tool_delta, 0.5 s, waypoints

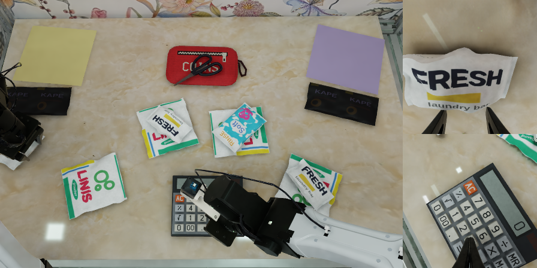R 12 798 185, -46 84 28, 52 0 86, 0. L -425 833 351, 1 100 -1, 44 0 90, 44. Camera 864, -1 91 42, 100 1 0

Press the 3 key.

R496500500500499500500 L494502453495505503499
